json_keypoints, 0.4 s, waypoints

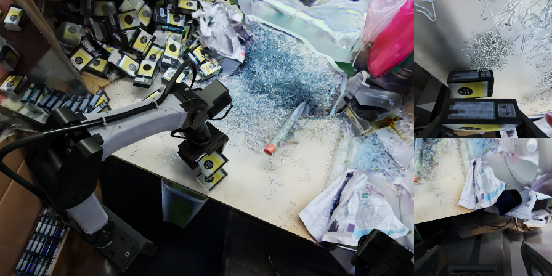R 272 -274 301, 45 2 -89, 1 -100 -2, 92. L 310 110 79, 0 -30 -95, 98 -21 7, 73. Camera 89 -42 800, 34 24 -91, 58 -81 0
{"right": {"points": [218.1, -276.0, 408.4, 271.8, -218.1, 302.2, 272.5, -329.9, 300.4]}, "left": {"points": [309.0, 146.1, 193.1, 354.9, 100.4, 81.9, 264.2, 119.5, 75.5]}}

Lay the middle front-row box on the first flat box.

{"right": {"points": [218.0, -276.0, 408.5, 271.9, -218.0, 302.4, 272.6, -329.8, 300.5]}, "left": {"points": [304.9, 139.7, 164.7, 340.5, 89.0, 52.7, 253.5, 107.0, 52.2]}}
